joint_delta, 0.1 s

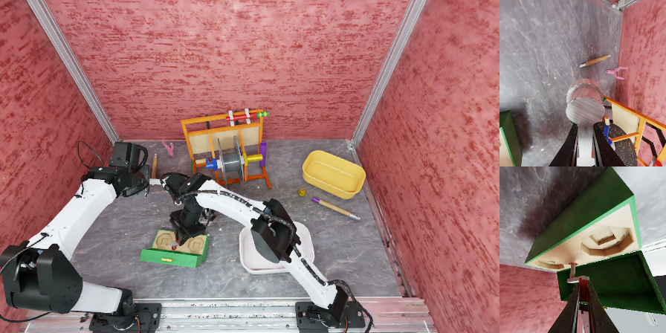R joints 56 136 126 -72 -32 105, 196 156 108, -37 39 -84, -72 -69 0, 11. L joints -7 82 70 -43 -9 -92, 373 289 190, 57 9 -82, 82 -6 56, 18. Camera -131 -60 883, 63 -1 -77, -1 -100 0

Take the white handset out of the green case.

R501505474526508501489 L500500500500500500485
